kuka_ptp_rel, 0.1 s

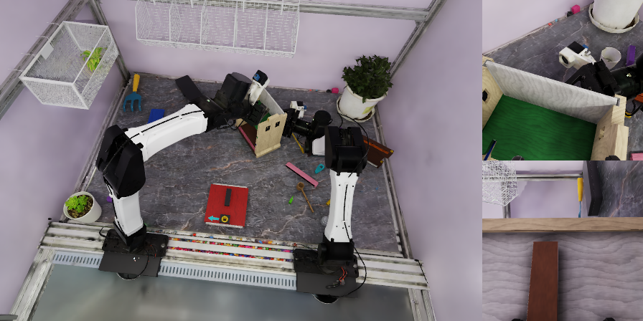R joints 4 141 75 70 -69 95, 505 -112 92, 31 95 0, -1 0 -100, 46. L joints -40 107 92 -19 0 -2, 423 -51 238, 63 -54 -56, -63 -78 5, 47. Camera -160 -30 888, 50 3 -87, 10 -100 2

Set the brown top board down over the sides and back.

R: PTP_REL {A1 0.02, A2 -0.05, A3 -0.01, A4 0.00, A5 0.02, A6 -0.01}
R: GRIP(46.8)
L: GRIP(47.4)
